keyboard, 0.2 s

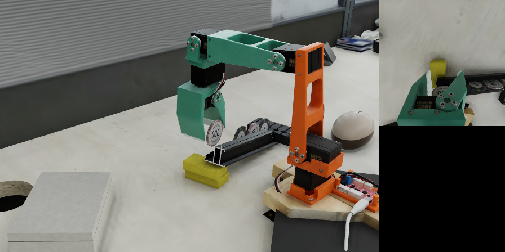R 14 275 593, -3 100 5, 57 -3 82, 37. Camera 352, 0 42 91, 100 1 0

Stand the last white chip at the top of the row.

> d3 f3 w4 k2 e1 l2 x37
